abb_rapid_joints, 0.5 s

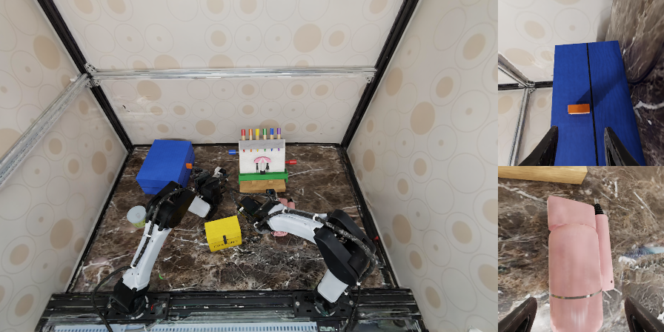R joints 46 95 56 -47 37 48, 273 -172 81, 47 -38 -80, -16 -93 34, 86. L joints -30 144 74 68 -67 92, 519 181 73, 80 60 -2, -7 6 -100, 45. Camera -127 -55 897, 64 -1 -77, -1 -100 0
T_ROB_R: MoveAbsJ [45.7,94.9,55.9,-46.7,37.0,48.3], vmax, fine, tool0;
T_ROB_R: g_MoveTo 86.2;
T_ROB_L: MoveAbsJ [-30.4,144.3,73.6,67.6,-67.4,92.4], vmax, fine, tool0;
T_ROB_L: g_MoveTo 45.4;

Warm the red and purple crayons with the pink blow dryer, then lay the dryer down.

T_ROB_R: MoveAbsJ [46.6,94.2,57.1,-47.8,37.7,49.4], vmax, fine, tool0;
T_ROB_R: g_MoveTo 86.1;
T_ROB_L: g_MoveTo 46.0;
